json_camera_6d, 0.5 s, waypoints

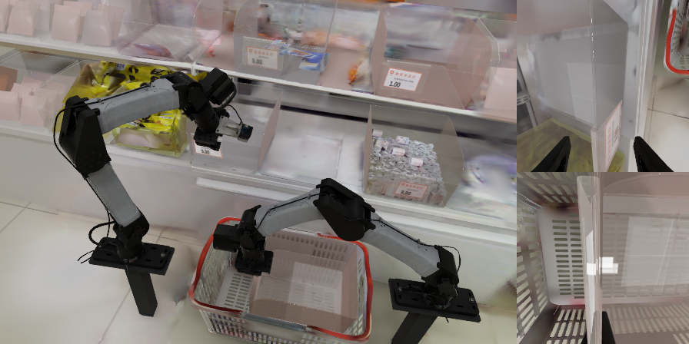R -5 305 1081, 7 66 75, 98 10 -18, 4. L -113 -96 1030, 17 35 92, -26 92 -30, 59. Camera 1118, 4 -76 -64
{"right": {"position": [-0.005, 0.305, 1.081], "rotation": [0.192, -0.746, 0.637, 0.979, 0.098, -0.181], "gripper": 0.004}, "left": {"position": [-0.113, -0.096, 1.030], "rotation": [0.951, 0.188, -0.247, -0.259, 0.919, -0.297], "gripper": 0.059}}

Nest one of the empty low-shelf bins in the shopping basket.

{"right": {"position": [-0.016, 0.332, 1.108], "rotation": [0.194, -0.730, 0.655, 0.978, 0.094, -0.185], "gripper": 0.000}, "left": {"position": [-0.113, -0.096, 1.030], "rotation": [0.951, 0.187, -0.246, -0.257, 0.920, -0.295], "gripper": 0.060}}
